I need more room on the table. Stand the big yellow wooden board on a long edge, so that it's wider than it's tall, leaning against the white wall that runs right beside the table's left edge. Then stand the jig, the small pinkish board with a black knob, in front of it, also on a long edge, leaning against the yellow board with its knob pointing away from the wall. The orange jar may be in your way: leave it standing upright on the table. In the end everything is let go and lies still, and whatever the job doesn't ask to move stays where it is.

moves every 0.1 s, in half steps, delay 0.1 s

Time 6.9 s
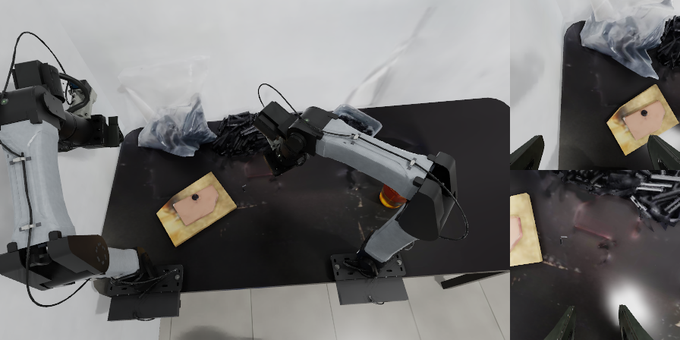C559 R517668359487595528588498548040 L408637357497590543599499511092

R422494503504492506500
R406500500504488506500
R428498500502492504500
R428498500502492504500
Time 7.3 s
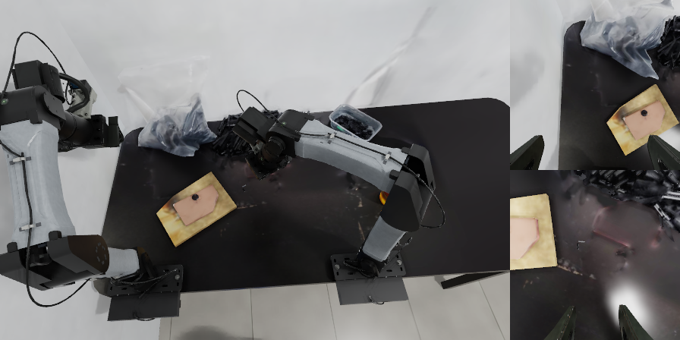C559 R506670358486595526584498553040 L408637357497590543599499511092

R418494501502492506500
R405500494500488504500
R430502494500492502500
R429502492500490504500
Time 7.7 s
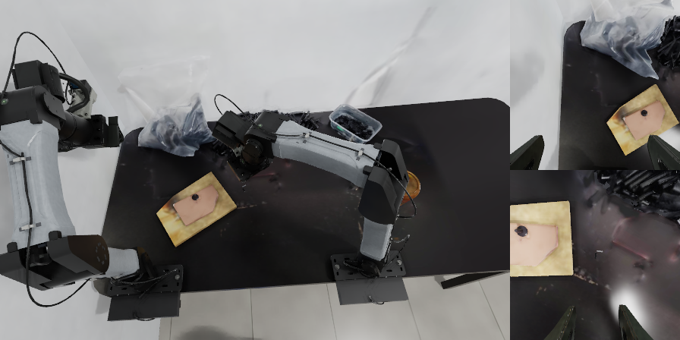C559 R494673357485596525581498558040 L408637357497590543599499511092

R421498493500490504500
R405502490498486504500
R427504490498490504500
R429506488498488504500
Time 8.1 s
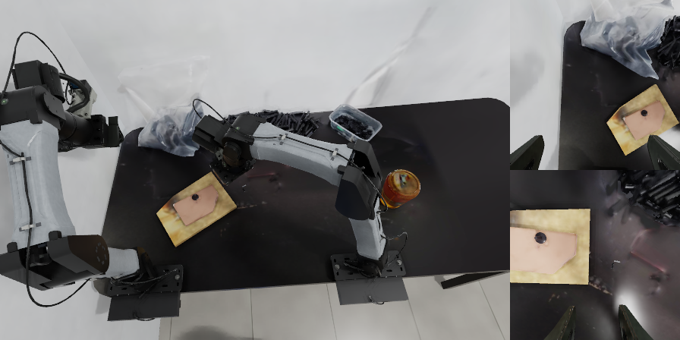C559 R483675356485596523578497563040 L408637357497590543599499511092

R421500489498486504500
R403504486496484504500
R425506485496486504500
R427518486498486504500
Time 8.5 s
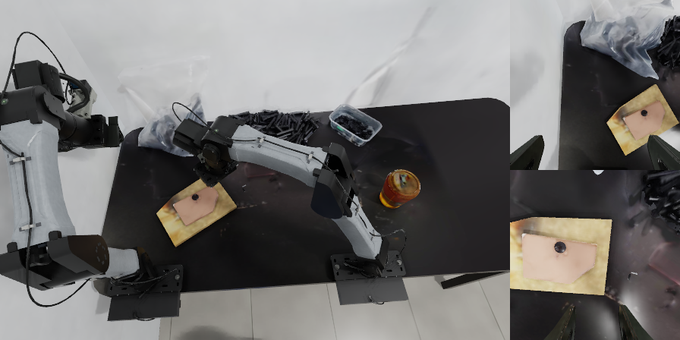C559 R472677355484597521574498567040 L408637357497590543599499511092

R425520487498486504500
R421524487498484504500
R437540484498486502500
R453542489498490504500
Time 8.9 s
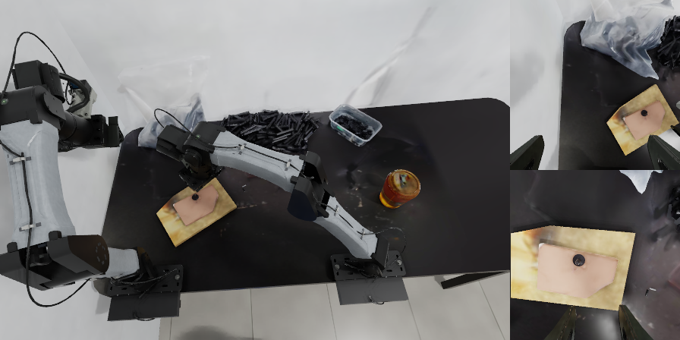C559 R462682354484597518571498571040 L408637357497590543599499511092

R465534492498492504500
R474518494500494506500
R477522491500494504500
R481524491
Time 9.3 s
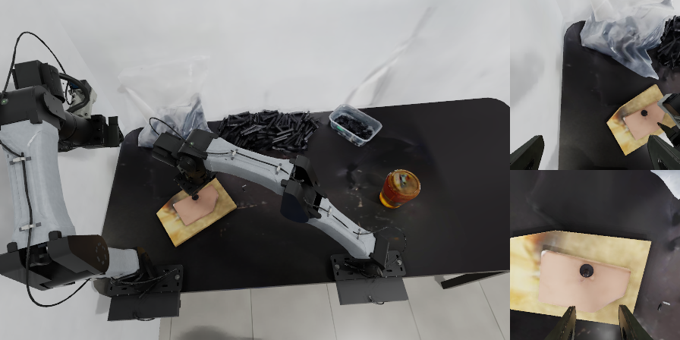C559 R458688354482597518569499572040 L408637357497590543599499511092

R487530489
R489530489
R489532489
R491532489
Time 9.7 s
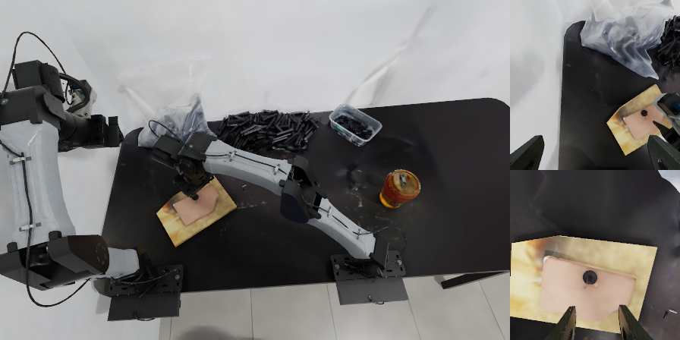C559 R456690354481597518569500572040 L408637357497590543599499511092

R489530489
R491530489
R493528488
R493522488
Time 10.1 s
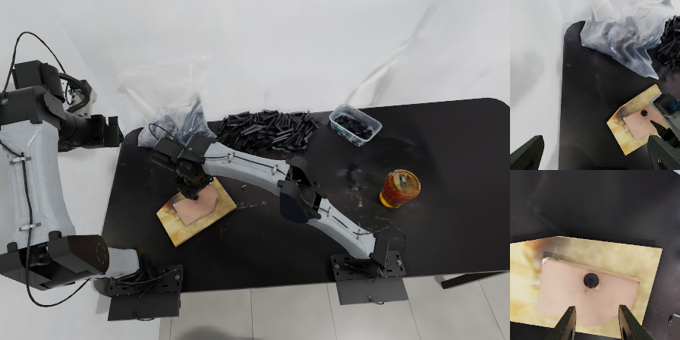C559 R456692354481596518569500573040 L408637357497590543599499511092

R493520490
R493518490
R493518490
R493518490
R493518490
R493518490
R493518490
R495516490
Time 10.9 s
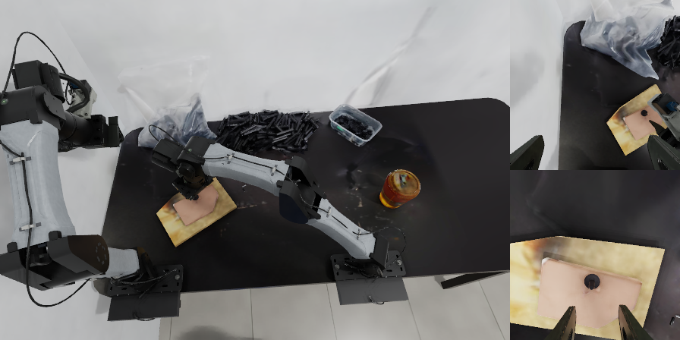C559 R455693353481597518569500573040 L408637357497590543599499511092

R498510494
hold
hold
hold
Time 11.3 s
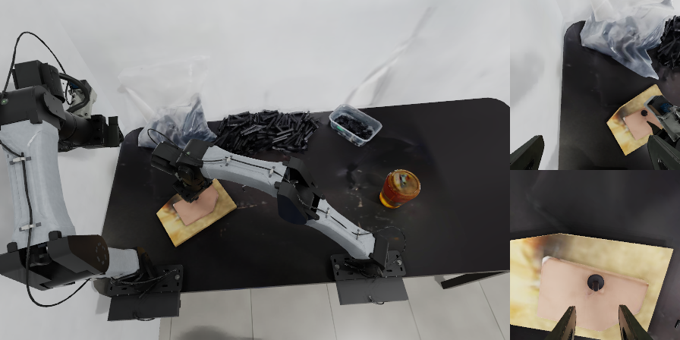C559 R455695352482597517568500574040 L408637357497590543599499511092

hold
R494514502
R490526505
R492536504
R494534504
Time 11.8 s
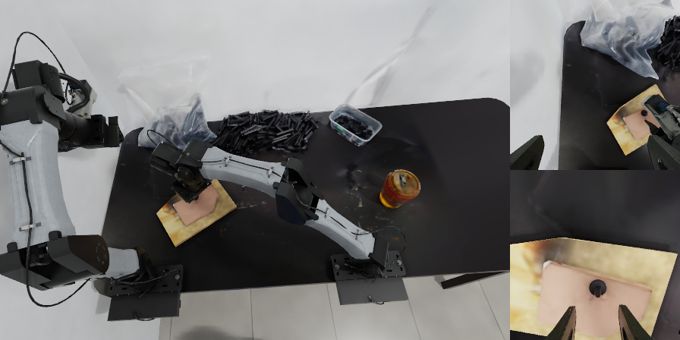C559 R454697353481597517567500574040 L408637357497590543599499511092

R498520502
R498514502
R498510502
R502512502500502500500
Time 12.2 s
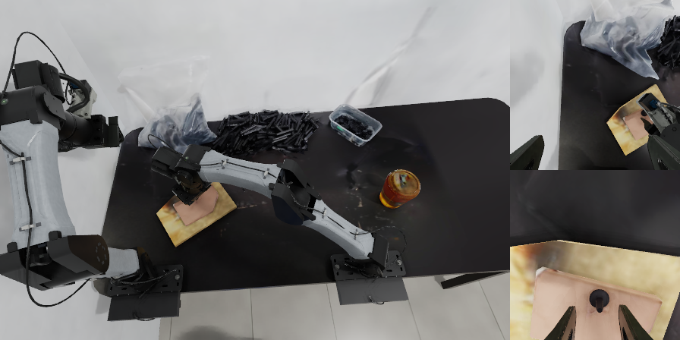C559 R453701353482597517567500574040 L408637357497590543599499511092

R502514502
R502514502
R502510502
R502506502
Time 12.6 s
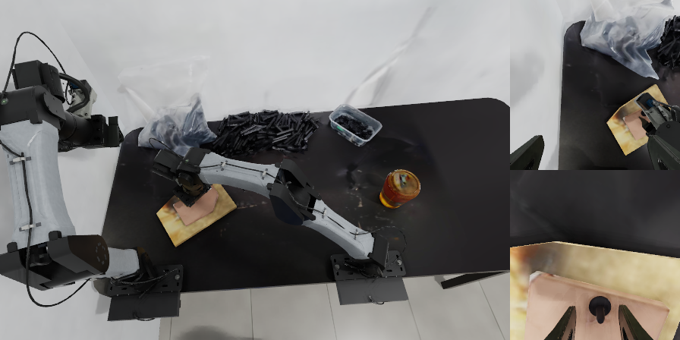C559 R453704353482597517567500574040 L408637357497590543599499511092

R502496502
R500492502
R500492502
R500492502
R498492502
R500492502
R498490502
R500492502
R498490502
R500490502
R500490502
R498490502
R500490502
R500490502
R500490502
R500490502
R500490502
R500490502
R500490502
R500490502
R498490502
R500492502
R498492502
R498492502
R498492502
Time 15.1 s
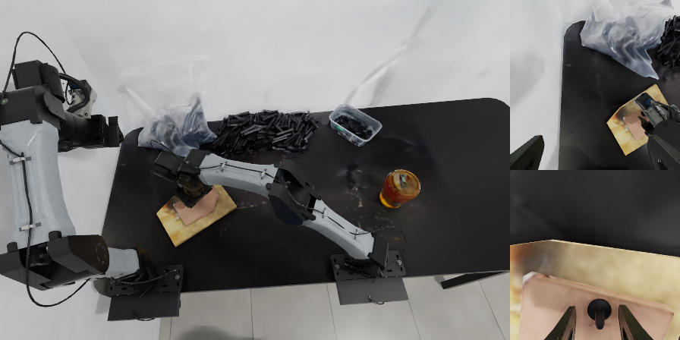C559 R453706353482597517567499574040 L408637357497590543599499511092

R498492502
R498492502
R498490502
R500490502500502502487
R500490504500502502487
R500490502500502502494
R500490502
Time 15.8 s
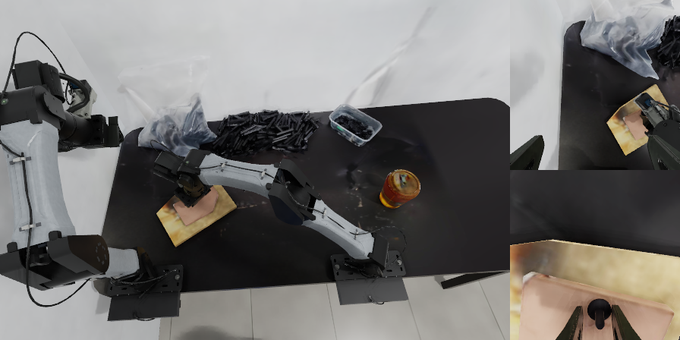C559 R453706353482597517567499574027 L408637357497590543599499511092

R500490502
R500490504
R500490502
R500490502
R500490502
R500490502
R500490502
R500490502
R500490502
R500490502
R500490502
R500490502
R500490502
R500490502
R500490500
R500490500
R500490500
R500490500
R498490500
R498490500
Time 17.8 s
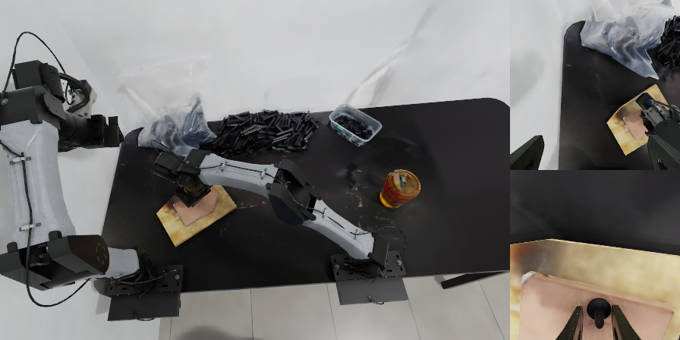C559 R454706353483597517568500573027 L408637357497590543599499511092

R498490502
R498490502
R498490500
R498490500
R498490500
R496486502
R496482502
R496482502
R492482504
R490482505
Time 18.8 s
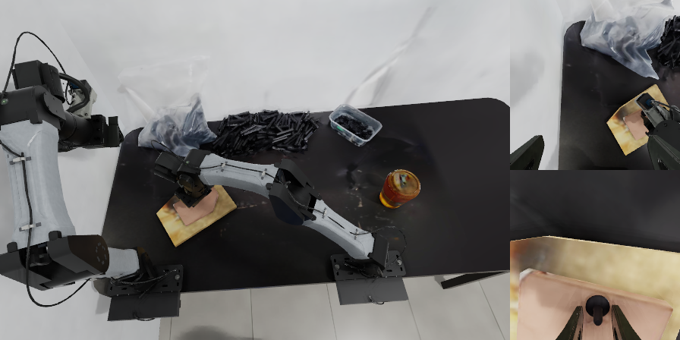C559 R454706353484597516568499573027 L408637357497590543599499511092

R490482503
R490482503
R490482505
R490482505
R490482503
R490482503
R490482503
R490482505
R490482505
R490482503
R490482503
R490482503
R490482505
R490482505
R490482503
R488482503
R488482503
R488482505
R488482505
R490484505
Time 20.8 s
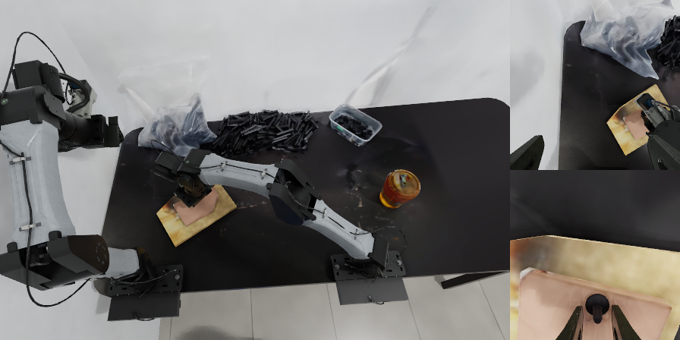C559 R454705352484597516568499573027 L408637357497590543599499511092

R490484505
R490486503
R490486503
R490486503
R490488503
R490490503
R490490503
R490490505
R490490505
R490490503
R490490503
R490490505
R490490505
R490490503
R490490503
R490490503
R490490505
R490490505
R490490505
R490490503
R490490503
R490490503
R492490502
R492490502
R492490502
R492490502
R492490502
R492490502
R492490502
R492490502
R492490502
R494490502
R494492502
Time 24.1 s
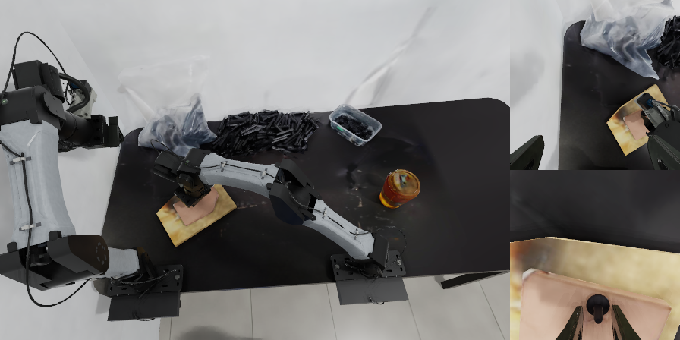C559 R454705353483597516568499573027 L408637357497590543599499511092

R496494502
R496494502
R496494502500500502472
R496494502500500502472
R496494500500500502492
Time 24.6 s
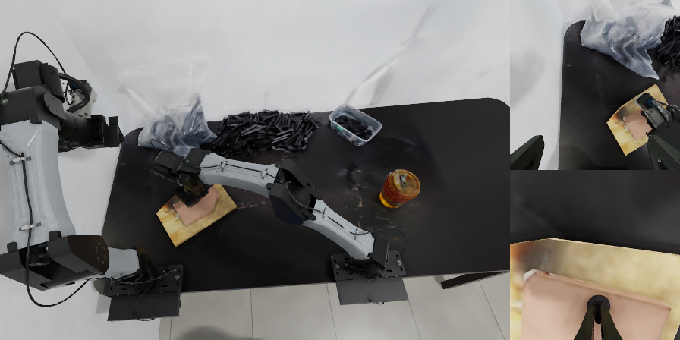C559 R454705353483597517568500573007 L408637357497590543599499511092

R496494500500500502494
R496494500500500502494
R496494500500500502494
R496494500
R496494500
R500466502
R504438502
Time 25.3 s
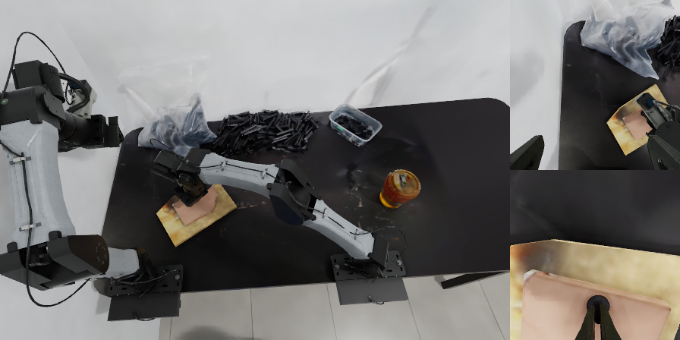C559 R453704353482597517568500573007 L408637357497590543599499511092

R502442502
R524456507
R559474508
R581474511
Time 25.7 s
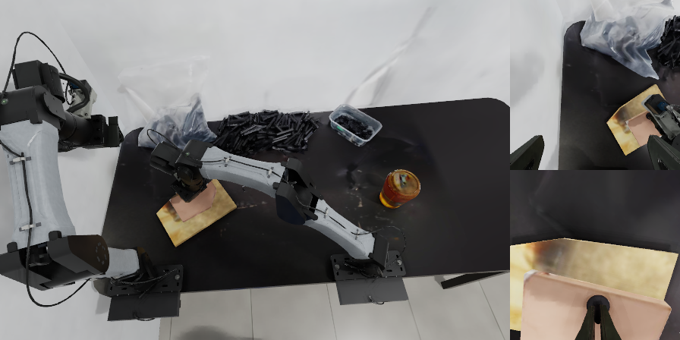C559 R455695352481597517568501573007 L408637357497590543599499511092

R591474516
R595484514
R599496510500496492494
R570506504498496492494
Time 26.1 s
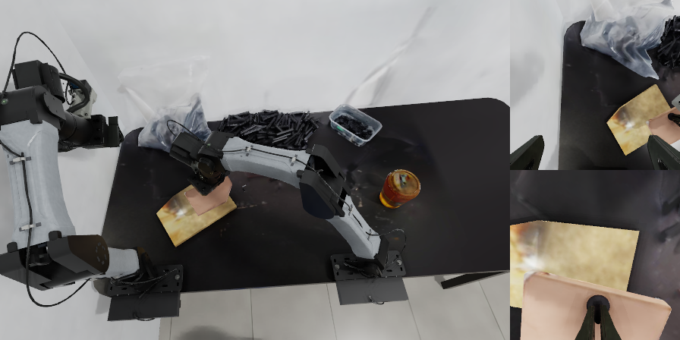C559 R468689355480596518570501572007 L408637357497590543599499511092

R570508504498494492494
R578510503498494494494
R596506504498494494494
R570504506500496496494
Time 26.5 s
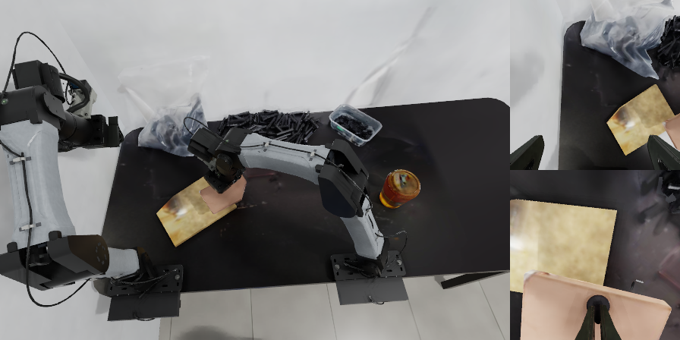C559 R479688356481597517570501572007 L408637357497590543599499511092

R568504504500496494494
R576512503498494494494
R596516504496494492494
R572514506498496494494
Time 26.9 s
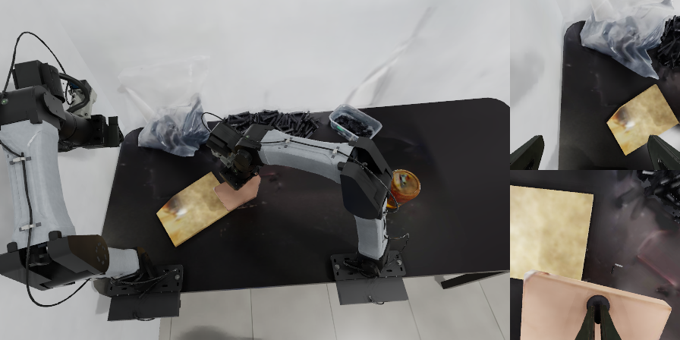C559 R490686358480596518570501572007 L408637357497590543599499511092

R570512502498494494494
R576516499498494494494
R596520498496494492494
R570516502498494494494
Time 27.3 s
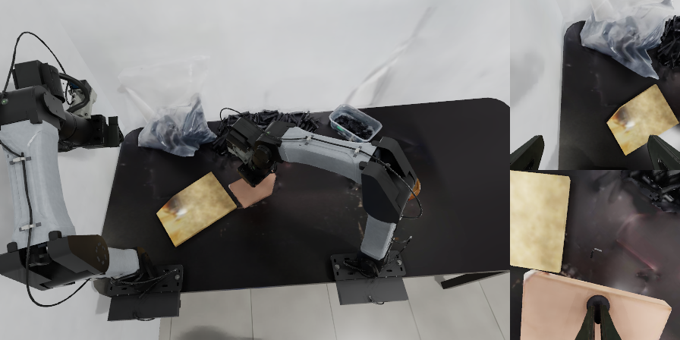C559 R501684359481596518570501571007 L408637357497590543599499511092

R566516500498492494494 L512528501496490500500
R572520498496492494494 L522556501494482498500
R590522499494494494494 L530576498490472499500
R572520498496494494494 L518556493494472500500
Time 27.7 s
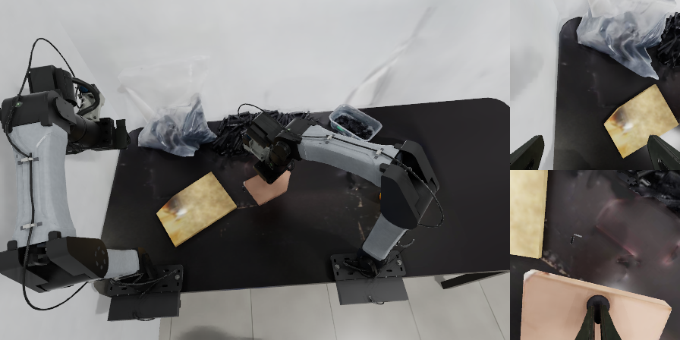C559 R512683361481596518570500571007 L412644358497591541599498512092

R568520494496492494494 L516554493494468500500
R574522494494492494494 L518560493496466500500
R588524497494492494494 L524572493492462500500
R570522494494492494494 L516554493494468500500
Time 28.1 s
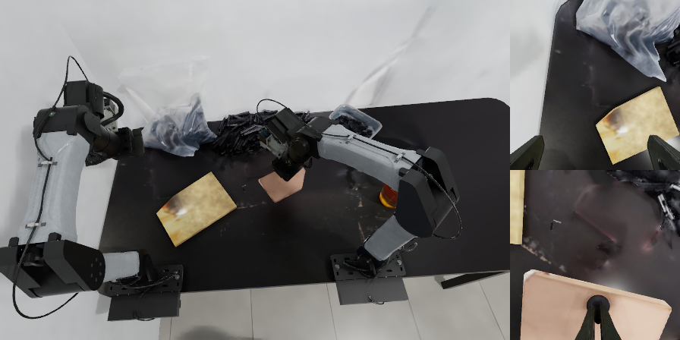C559 R524682363481596519571500570007 L416655358493593536597498524092

R569522488494490494494 L514554495494466500500
R575526487492490494494 L518560499496464500500
R589524489492492493494 L526576496492460500500
R567524488492490494494 L516558495492466500500
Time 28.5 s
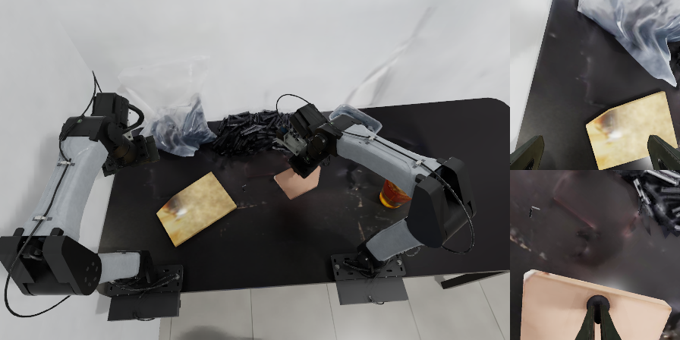C559 R535681365481596520571500570007 L421665358490594532593498536092

R565524488492488494494 L514560497492464500500
R573526488490490495494 L518564501494462500500
R589526489490490495494 L526578498490460501500
R559526484492490496494 L516558495492468500500
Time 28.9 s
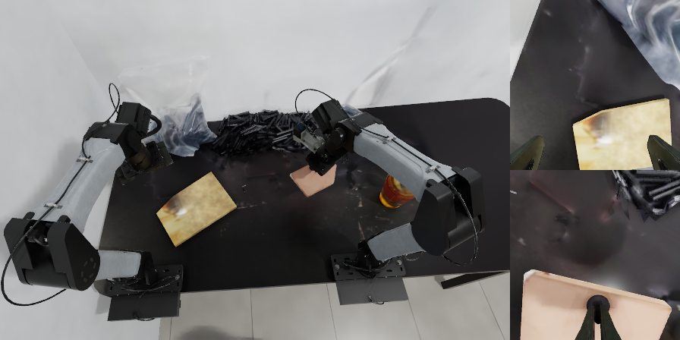C559 R547681367482596520572499570007 L426675358487596526587498550092

R555526485492486496494 L514556497494468500500
R557526483490488499494 L514554499496468500500
R565526484488490499494 L518562497492470500500
R555526483490490499494 L514556493492472502500
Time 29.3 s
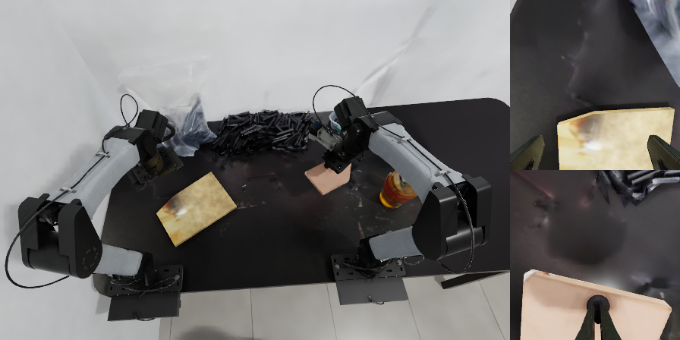C559 R558680368483596521572498570007 L430684358486597520579499561092

R535526482490488499494 L508538496496478502500
R515526481490488501494 L504532496498482504500
R505526478488490501494 L500532498498486504500
R501526478488492501494 L500532496496490504500
